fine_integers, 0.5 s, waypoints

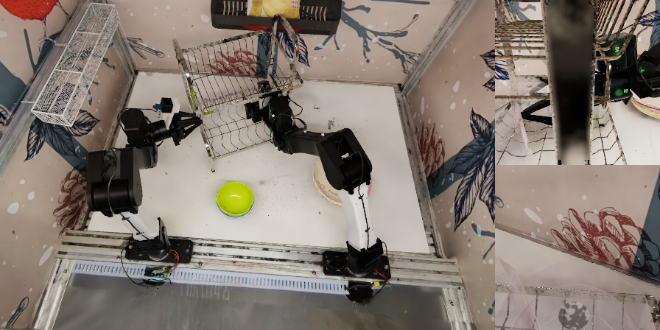R 535 45 130, 85 49 -18, 50 -86 1, 73. L 358 215 215, 44 -90 0, -90 -44 1, 18. Camera -176 32 951, 47 2 -88, 7 -100 1
53517,4482,13031,-21134,-5754,-17625,7261,35806,21456,21483,15387,-9524,15222,1813

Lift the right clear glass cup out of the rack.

46666,188,14275,-21174,-5779,-17589,3144,35803,21440,21486,15390,-9520,15226,0
